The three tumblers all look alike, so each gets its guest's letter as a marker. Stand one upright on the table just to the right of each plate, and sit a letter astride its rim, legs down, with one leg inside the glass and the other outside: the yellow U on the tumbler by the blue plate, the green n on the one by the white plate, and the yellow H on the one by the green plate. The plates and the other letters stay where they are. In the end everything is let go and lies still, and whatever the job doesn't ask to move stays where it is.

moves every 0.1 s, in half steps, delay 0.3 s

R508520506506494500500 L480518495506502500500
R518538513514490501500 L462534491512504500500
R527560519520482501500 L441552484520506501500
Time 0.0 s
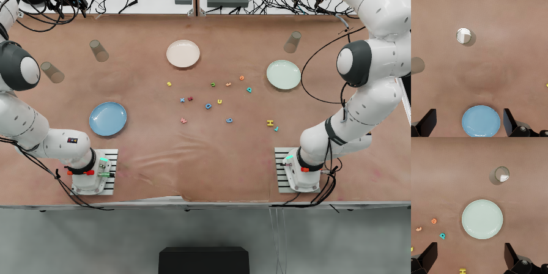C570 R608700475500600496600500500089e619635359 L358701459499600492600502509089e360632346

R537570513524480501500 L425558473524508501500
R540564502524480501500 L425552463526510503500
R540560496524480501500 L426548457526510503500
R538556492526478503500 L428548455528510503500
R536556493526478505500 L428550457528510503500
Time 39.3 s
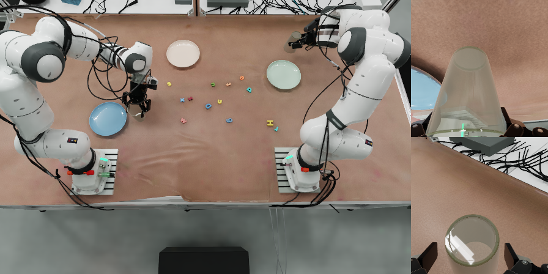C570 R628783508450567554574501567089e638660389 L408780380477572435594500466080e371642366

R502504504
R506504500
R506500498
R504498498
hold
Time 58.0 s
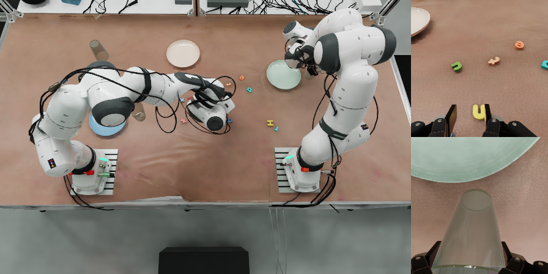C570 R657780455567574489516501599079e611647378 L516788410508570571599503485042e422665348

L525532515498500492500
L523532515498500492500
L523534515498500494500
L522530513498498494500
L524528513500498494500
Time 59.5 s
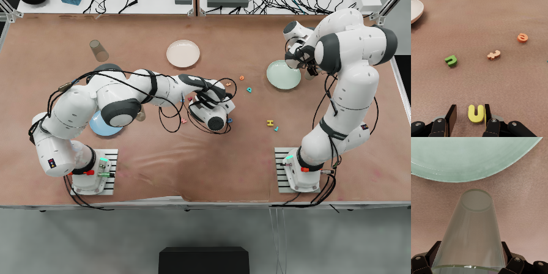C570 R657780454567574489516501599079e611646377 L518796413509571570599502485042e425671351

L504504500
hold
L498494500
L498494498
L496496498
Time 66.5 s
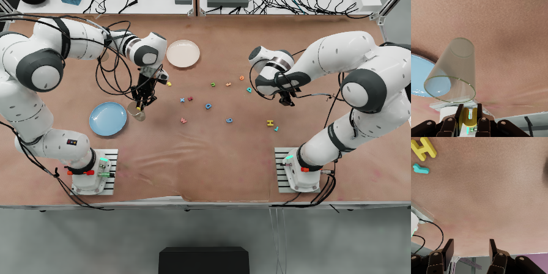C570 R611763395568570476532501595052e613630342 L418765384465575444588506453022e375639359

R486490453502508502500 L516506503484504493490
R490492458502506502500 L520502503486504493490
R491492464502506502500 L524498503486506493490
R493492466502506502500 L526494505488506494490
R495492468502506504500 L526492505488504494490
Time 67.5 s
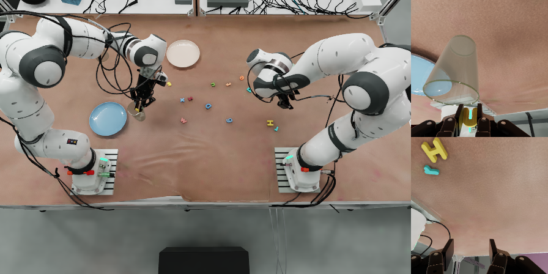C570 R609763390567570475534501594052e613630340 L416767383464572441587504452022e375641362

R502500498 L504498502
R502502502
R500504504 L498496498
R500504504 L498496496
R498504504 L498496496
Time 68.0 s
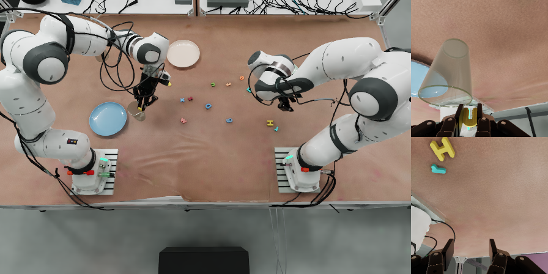C570 R609761387566571476535499594052e615629336 L419767384465570438587500451022e375643366

R498504504 L498496496
R496504504 L498496498
R498504504 L498496498
R498504504 L498496498
R498504504 L498496498
R498504504 L496498498
R498504504 L496498496
R498504504 L496500494
R498504506 L498500494
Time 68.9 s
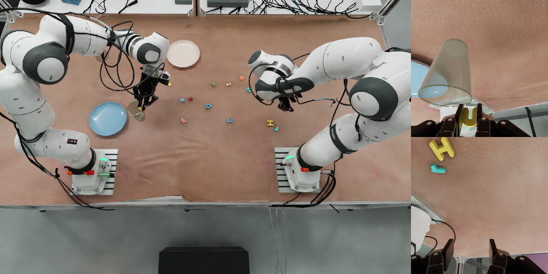C570 R609761387566571475535499594052e615629337 L419766384465571438587500450022e375643366

R498502504 L500502496
hold
hold
hold
hold
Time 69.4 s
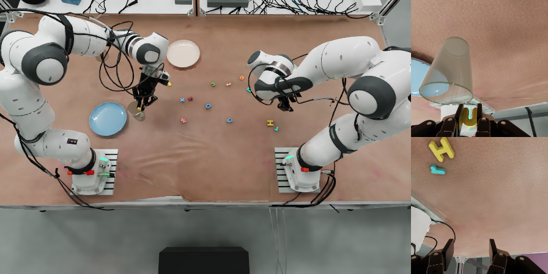C570 R609762387567570475535500594052e615629337 L419766384464571439587501450022e375642365

hold
L502506502
L502510502
L502514502
L502520502
L502524502
L502526502
L502528502
L504528504
L504528504
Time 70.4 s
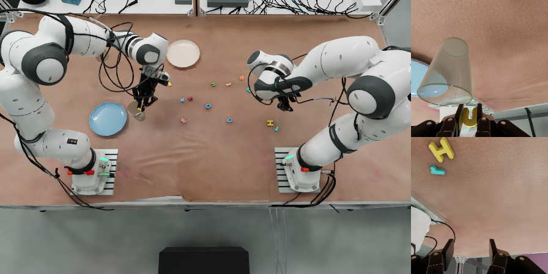C570 R608762387567570475535500594052e614629338 L419767383465571439587500451022e375642365

L504528504
L504528504
L504528506
L504526506
L504524506
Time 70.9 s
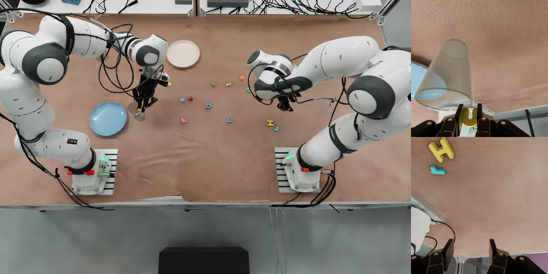C570 R608762387567570475535500594052e614629338 L418769383466571439587500451022e375643365

L504522506
L504520506
L504518506
L502516508
L502512508
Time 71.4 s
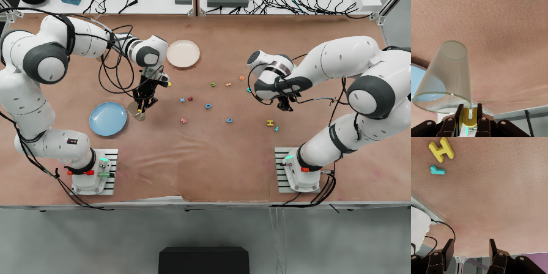C570 R608762387567570475535500594052e614629338 L419770383466571438588499452022e375643366

L502506510
L504500508
L504498508
L502496504
L498494502
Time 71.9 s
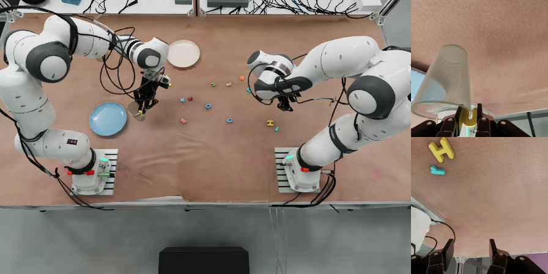C570 R608762387567570475535500594052e615629338 L419772383465571438587500451022e375645368

L498496498
L496496498
L496496496
L496496496
L496496496
L496496498
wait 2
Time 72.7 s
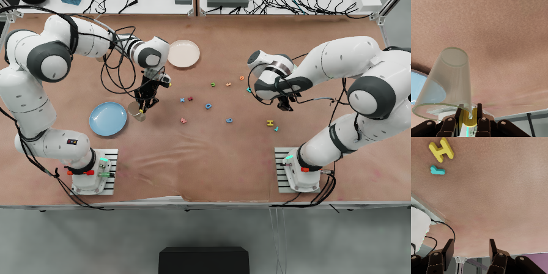C570 R608762387566570475535500594052e615629337 L419772384465571439587500451022e375645369

hold
R484510495498494500500
R468522491498486500500
R447538482498474500500
R429552473498464500500
R419562467498460498500
R421566469498462496500
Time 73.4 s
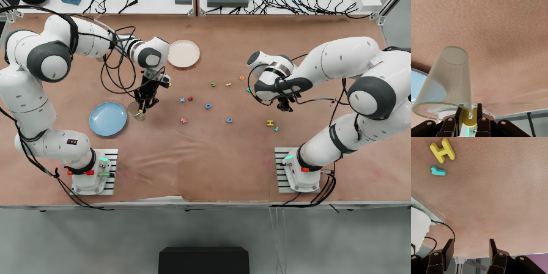C570 R607763387566571477533500594052e614629337 L419772384465571438587500451022e375645369

R431564473498468494500
R453550486498478494500
R466548495500484494500
R472546501500488494500
R474546505502488494500
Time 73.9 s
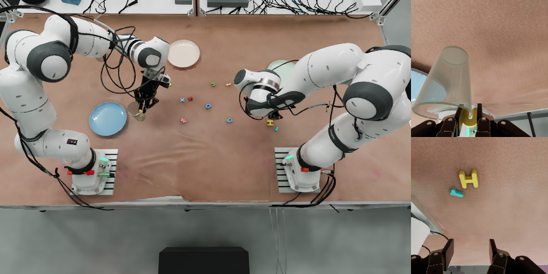C570 R595770381568572491513501599052e609630338 L419772384465571438587500451022e375645369

R474544505502488494500
R474542505502490494500
R476538505502490494500
R476536505502490494500
R476536505502490494500
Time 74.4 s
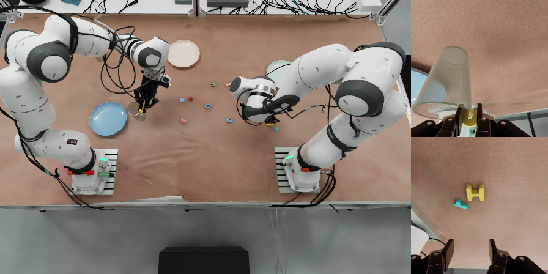C570 R592776379569572494507502600052e605631341 L419772384465571439587500451022e375645368

R476536505502492494500
R478530507502492494500
R480526507502494494500
R482522507504494494500
R484520507504496494500
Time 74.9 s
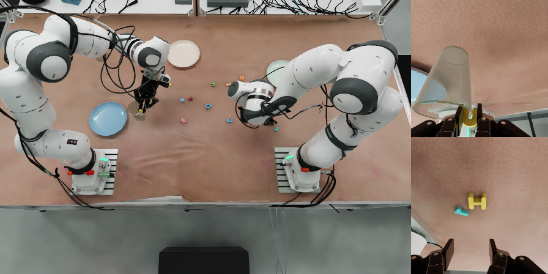C570 R591779378569572496504502600052e602632343 L419772384465571439587500451022e375645368

R484518507504494494500
R484518507502494494500
R486518505502496494500
R492516502
R500510500
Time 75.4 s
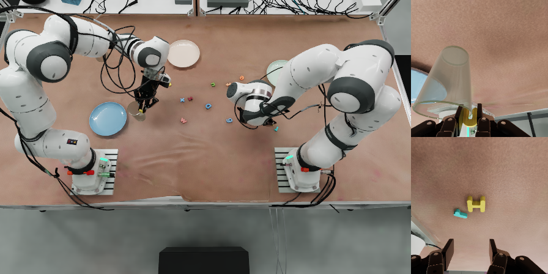C570 R590780379570572497503501600052e600633344 L419772384465571439587500451022e375645368

R504504500
R504496500
R504492502
R504490502
R506490500
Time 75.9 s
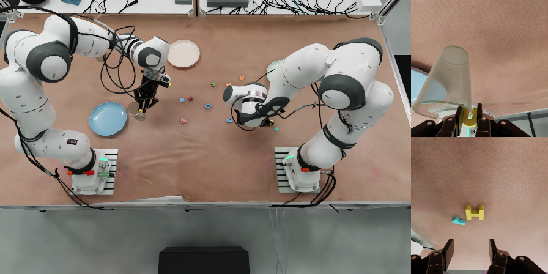C570 R588783379571570499501500600052e596635348 L419772384465571439587500451022e375645368

R504492500
R504492500
R504492500
R504492500
R502494500
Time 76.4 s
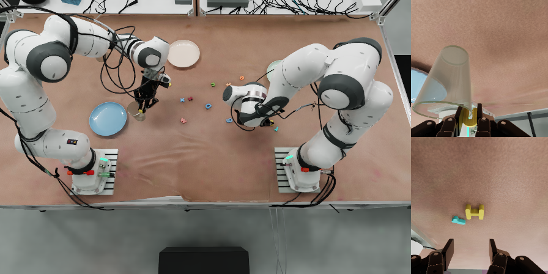C570 R588783379572570499502500600052e596635348 L419772384465571439587501451022e375645368

R504496498
R504500496
R506502496
R504502496
hold
hold
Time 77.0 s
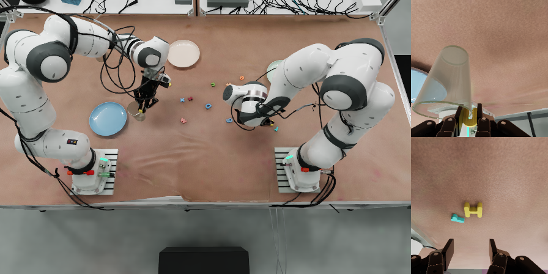C570 R588782380571570499502499600052e597634347 L419772384465571439587501451022e375645368

hold
hold
hold
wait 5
R500518500
R502534500498500502500
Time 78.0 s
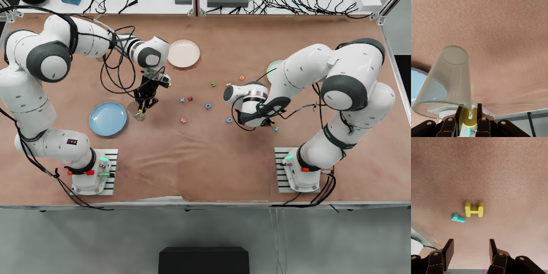C570 R589782379571570499502500600052e597634347 L419772384465571439587500451022e375645368

R502548502
R506558502
R506550504
R506552504498504496500
R504550504500504494500
R502542506502504494500
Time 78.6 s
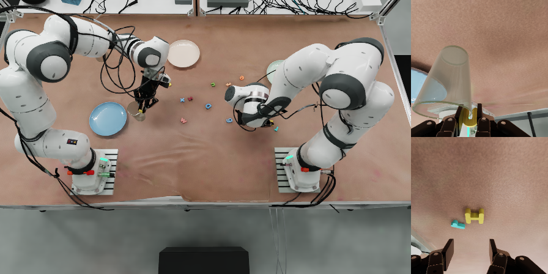C570 R588786379569572499501501600052e596635348 L419772384465571439587500451022e375645368

R500540508504504494500
R498538510504502494500
R498538512504502496500
R498538512504502496500
R498538510504504494500
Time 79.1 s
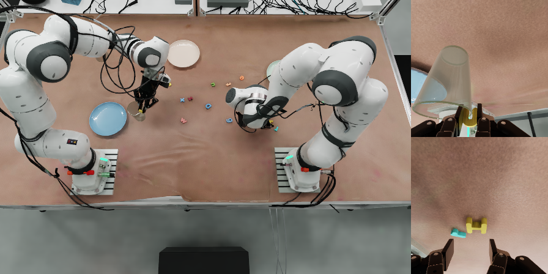C570 R590791378569572497502502600052e594637352 L419772384465571439587500451022e375645368

R500536508504504494500
R500536508504504494500
R498532510502502494500
R498526510502502494500
R498522510504502494500
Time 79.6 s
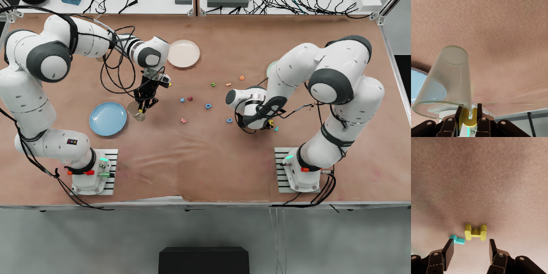C570 R590794378569572497502502600052e592638353 L419772384465571439587500451022e375645368

R498520510504502496500
R498520510504502496500
R498520508
R498516504
R500512502
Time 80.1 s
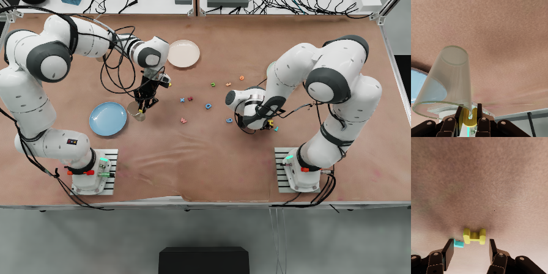C570 R590795379569572498502501600052e591640355 L419772384465571439587500451022e375645368

R500504500
hold
hold
hold
hold
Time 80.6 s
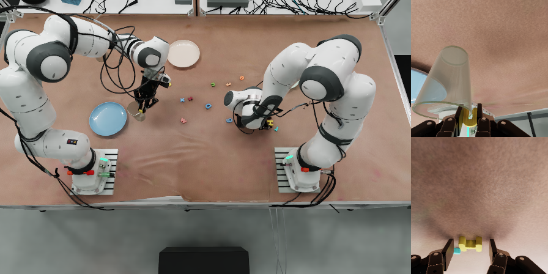C570 R590797380571571497503501600052e588642357 L419772384465571439587500451022e375645368

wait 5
R500498498500500500463
R500498498500500500463
R500498498500500500464
R502500492498502500480
R502498492498502500485
R502498494498502500485
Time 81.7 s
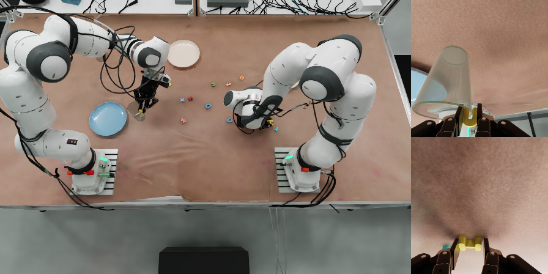C570 R590797380571571498502500600033e588642357 L419772384465571439587500451022e375645368

R502498494498502500485
R502498494
R502498494
R502498494
R502498494
R506474504498500502490 L502500500500500500528
R509450516500498506490 L502500500500500500528
R516440543499494514490 L502500500500500500528
R523436567499490520490 L502500500500500500518
R531438585499488524490 L502500500500500500505
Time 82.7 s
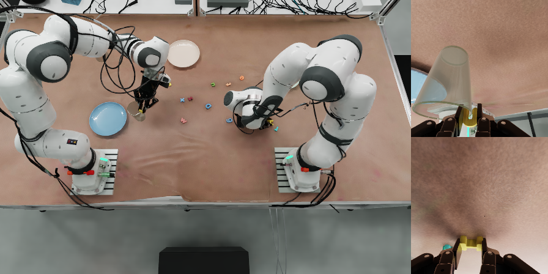C570 R590797380571571499502500600030e589641356 L419772384465571439587500451027e375645368

R538450598501486526490
R540460604501484526490
R540468604501484526490
R531476581501486520490
R531476581501486520490
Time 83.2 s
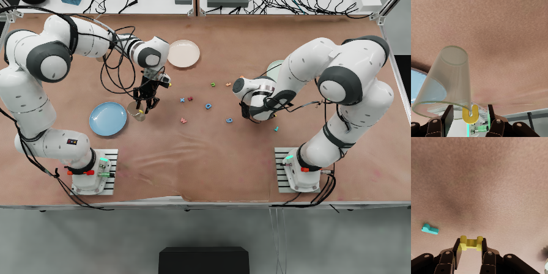C570 R593789392562579501496502600030e600635351 L419772384465571439587500451050e375645368

R531476585501484520490
R534474595501482524490
R533474581501484518490
R537470584501484520490 L502484506
R539468586499482520490 L503470514
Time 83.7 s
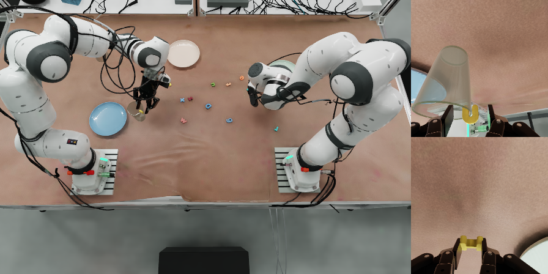C570 R597786406548588504489502599030e608632349 L419772384465571439587500451050e375645368

R540466594499480524490 L505454520
R535470575499486518490 L505456518
R535470577497488522490 L493450538498506500500
R535470579493486524490 L482448555496512502500
R535470585493484526490 L473448567494514502500
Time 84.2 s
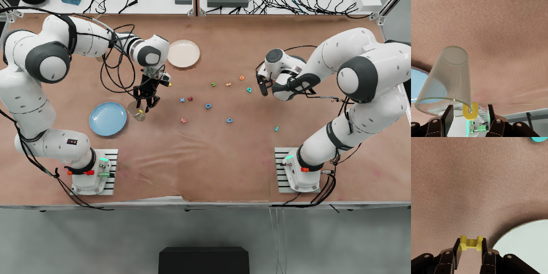C570 R603783420534594507478501597030e614631348 L420770385466572439587500451050e375644367

R543468590493484526490 L459464582496518504500
R545470588493484526490 L446480592496520504500
R543472584491482528490 L438496598496522506500
R531482565493488518490 L453506574494516506500
R534486563491488518490 L453514574494518506500
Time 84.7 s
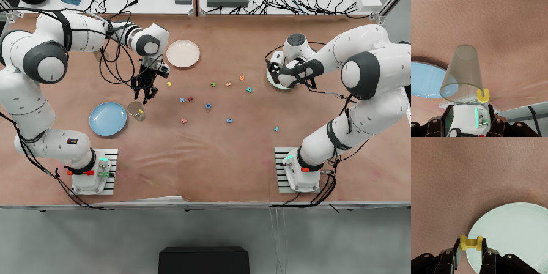C570 R609779433517598505468500595030e618631349 L418761393463572441584499446050e374643366

R532492559487486518490 L451518578494520508500
R535492567483482523490 L442518590494522508500
R532496559485488517490 L455516572494516508500
R536494561485488517490 L453516576494516506500
R534494559483486519490 L449516582494520508500
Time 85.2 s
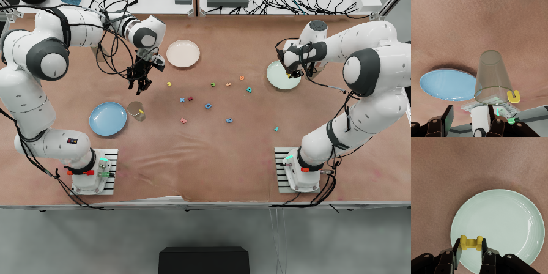C570 R614774442501600503459498591030e620631350 L409760406457573446578500437050e373645370

R536492561481482525490 L440514594496522508500
R528494555485488519490 L453512574496516508500
R532494555485488519490 L451514576494516508508
R530496553483486521490 L447516580494518508508
R532492553481482525490 L438516592494522508507
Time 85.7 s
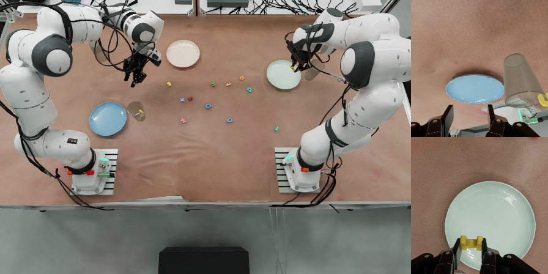C570 R621771449488599495451499587030e621634357 L401762418451572451571500430050e373649374

R540488554479482527490 L436518598496522508508
R542488554479480529490 L434520599496522508507
R542490552477480529490 L434520599496522510508
R528498543483486523490 L451518576496516508500
R524500539483488521490 L451518576494516508507
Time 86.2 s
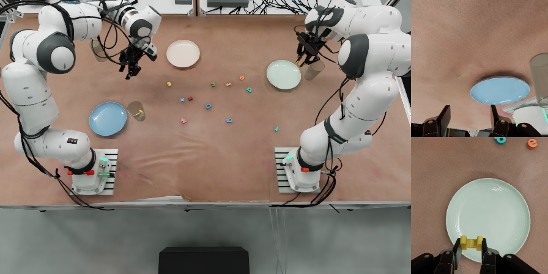C570 R627767454477596484443500582030e623638365 L393763431446572457562500422061e372653378

R523500533483486521490 L447516580496516510507
R525492527481484525490 L438516592496520510507
R521494527485488519490e544554560 L449516572496514510500
R523496527483488521490e550558560 L449518574496514510508
R525496523483488521490 L445518580496516510508
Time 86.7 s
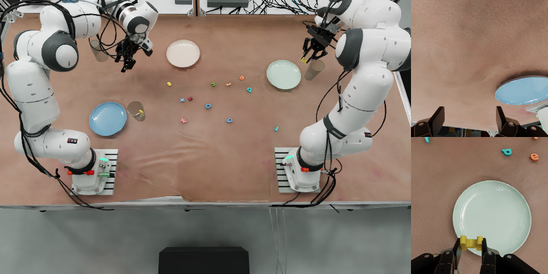C570 R634765458468590472435501576030e627644375 L384764444441572463553500415072e372657382

R533492515479484521490 L438518592496520510508
R531498515483486515490 L451518574496514508500
R531502515483486513490 L449522578498516508509
R529504515484486511490e554568548 L447524584498518508509
R530502511483486513490e560574546 L440526596500520508508
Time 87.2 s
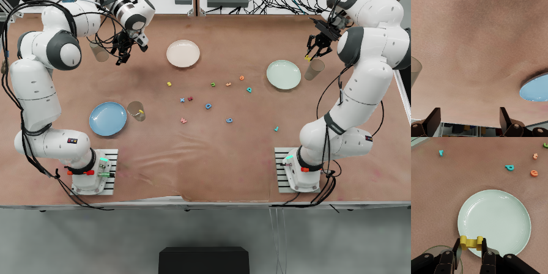C570 R637761459459583462431499572030e633651382 L376764456436570468544499410080e371661386

R534506511483486513490 L436526602500520506500
R536510511486490511490 L434528603500522506500
R534514509486490509490 L436528600498520506500
R526514509490490506490 L449526580498516508500
R520516509490490506490e545554524 L455524570500514508500
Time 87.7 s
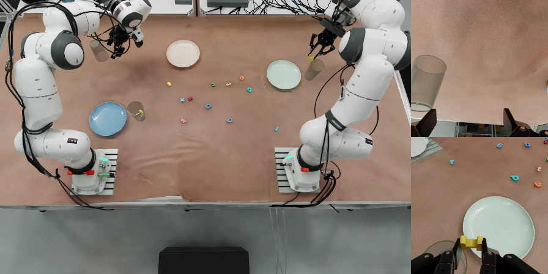C570 R641760459456576453426499567030e639658388 L368765469433570475534500406089e370666389

R518516507492492504490e545548516 L461522565500512508500
R516514507494494504490 L464520561500512508500
R518512505494500504490 L464520557500510508500
R518512503494500502490 L466520551500510508500
R516510503492500500490 L470520545500508508500
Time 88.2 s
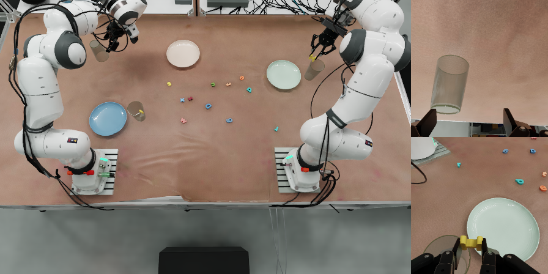C570 R643762460456573448423499564030e643665391 L360767480431570481525499403089e369670392

R512510502492498500490e536534507 L472520541500508508500
R512510502494498500490e540534506 L472518539500508508500
R512510504494500502490 L472518539500508508500
R516510507494502502490 L472518539500506508500
R518510507494502500490 L475518533500506508500
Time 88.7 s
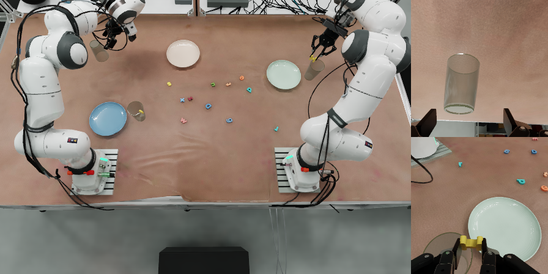C570 R644763460456572447422499563030e646667392 L357767485430570484521499402089e369673393

R514508505494502500490 L479518529500504508500e514532513
R510506504494502500490 L481518523500504508500
R510504502494502500490 L485516521500502508500
R512504502494502500490 L491516518500502508500
R512504504 L493516516500502508500
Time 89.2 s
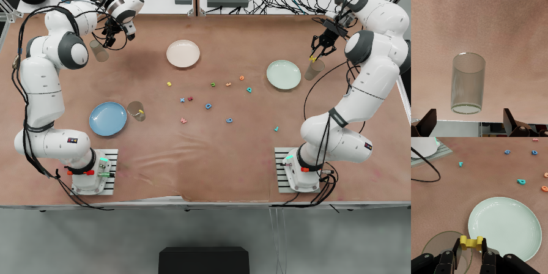C570 R644764460455572447422498562030e649668391 L355768487430570486519499402089e368674394

R510504506 L495514514500502506500
R506502506 L496510512
R502498504 L496502510
R498496502 L494496506
R496496500 L494492502
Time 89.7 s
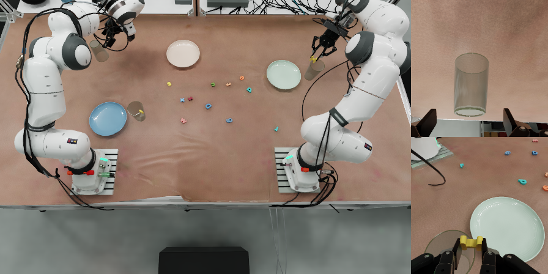C570 R645765460455570445423500563030e651671392 L354770489428568486518499402089e370676395

R496496498 L496492498
R498498496 L496494494
R500498496 L498496492
R500498496 L498496492
R500498496 L498496492
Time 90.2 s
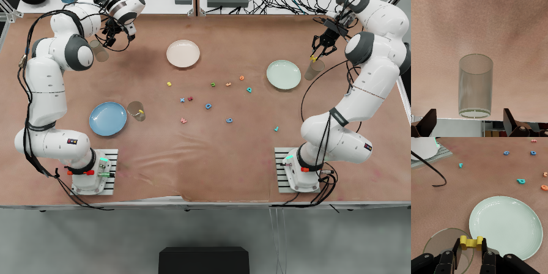C570 R645765461454570445423499563030e651672393 L354770491427567487518500402089e370678395

R500498496 L498496494
R500498496 L500498494
R500498496 L500498496
R500498496 L500498496
R500498496 L500498496
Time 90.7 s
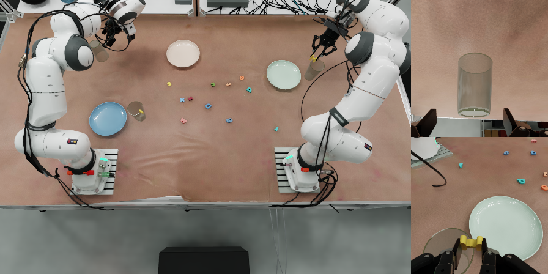C570 R645765461454570445423499563030e651672393 L354770490427567487518500402089e370678395

R500498496 L500498496
R500500496 L500498496
R500500496 L500498496
hold
hold
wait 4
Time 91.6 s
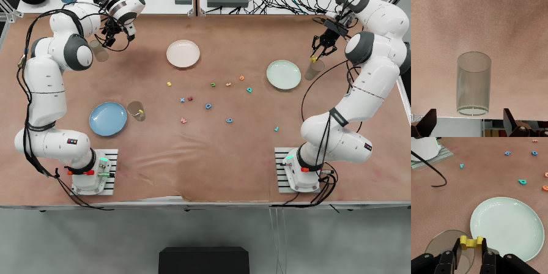C570 R645764460455570445422500563030e651671392 L354769490427567486518499402089e370677395

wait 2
R500506506
R498510508
R498514506
R498518506
R500522504e520514499
